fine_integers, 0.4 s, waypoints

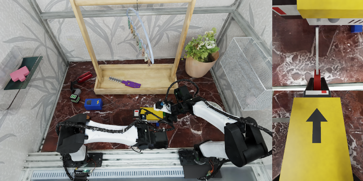R 210 -115 91, 6 71 -71, 100 -5 3, 73. L 96 -13 81, 40 -1 -91, -5 -100 -1, 7. Camera -145 2 867, 56 1 -83, -2 -100 -3
20993,-11530,9090,-18105,-17366,-7800,7259,9564,-1259,8051,-30715,728,-6494,745

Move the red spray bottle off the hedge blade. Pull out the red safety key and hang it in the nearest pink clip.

20995,-11375,9188,-18005,-17350,-7765,9230,8918,-1002,9161,-30787,1023,-6894,0
